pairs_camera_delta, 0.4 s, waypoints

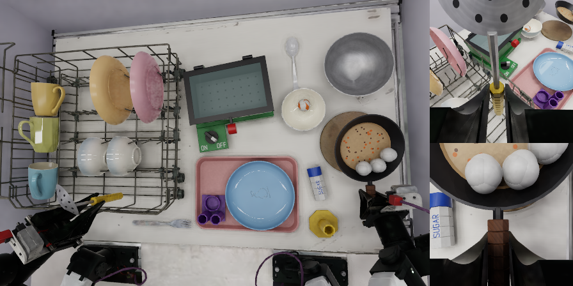R 389 126 730, -4 -78 62, 99 -11 -7, 19. L -252 123 596, 71 -70 5, 70 69 -19, 16. Camera 876, -19 -8 -98

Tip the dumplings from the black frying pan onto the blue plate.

R: position x=+2 y=+0 z=+0 rotation rx=-0.8 ry=+1.5 rz=+0.8 grip=-19 | L: position x=+0 y=+0 z=+0 grip=-16
